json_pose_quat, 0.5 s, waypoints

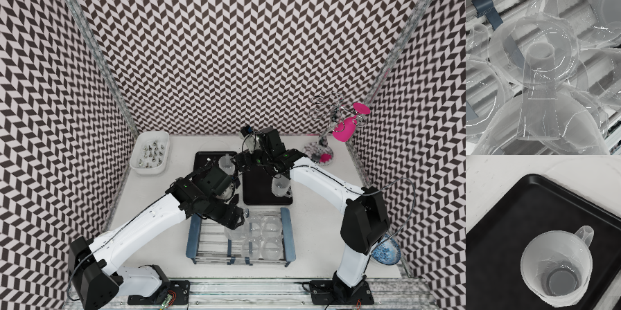R 429 20 218, 56 57 -60, 63 -76 -14, 91. L 185 57 197, 7 -49 -87, -50 -78 39, 71. Camera -112 52 887, 63 0 -78, 0 -100 0
{"right": {"position": [0.429, 0.020, 0.218], "rotation": [0.209, -0.851, -0.274, -0.397], "gripper": 0.091}, "left": {"position": [0.185, 0.057, 0.197], "rotation": [0.234, 0.937, -0.240, 0.099], "gripper": 0.071}}

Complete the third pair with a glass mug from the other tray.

{"right": {"position": [0.432, 0.031, 0.170], "rotation": [0.121, -0.879, -0.324, -0.329]}, "left": {"position": [0.151, 0.068, 0.188], "rotation": [0.089, 0.923, -0.346, 0.146], "gripper": 0.030}}
